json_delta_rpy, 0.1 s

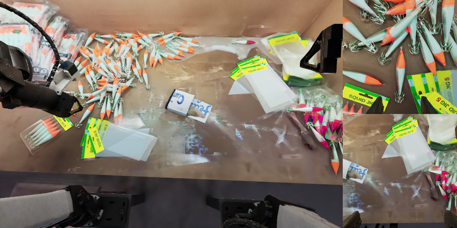R 272 -274 311, 45 -1 -89, 0 -100 1, 93. L 286 325 88, 29 -11 -95, -35 -94 -1, 43. Camera 56 -1 549, 42 4 -91, 4 -100 -2

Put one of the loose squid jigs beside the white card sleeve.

{"left": {"position": {"x": -0.1, "y": 0.7, "z": -3.3}, "rotation": {"roll": 0.1, "pitch": 0.0, "yaw": -0.2}, "grip": 0.37}}
